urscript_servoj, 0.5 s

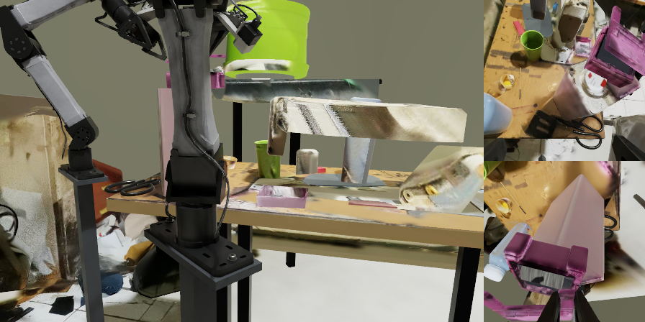R joints 42 78 104 -95 -16 114, 149 -111 311, 6 43 -90, -93 -32 -21, 14. L joints -26 60 89 -78 27 12, 171 149 345, 34 -65 -68, -77 -61 19, 92. Camera -265 -733 238, 63 75 -20, 77 -64 1
servoj([0.7307, 1.3593, 1.8077, -1.6588, -0.2730, 1.9825]) # right
rq_move(216) # right
servoj([-0.4475, 1.0430, 1.5526, -1.3533, 0.4668, 0.2022]) # left
rq_move(0) # left

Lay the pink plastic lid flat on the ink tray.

servoj([0.7321, 1.3542, 1.8006, -1.6392, -0.2759, 1.9878]) # right
rq_move(255) # right
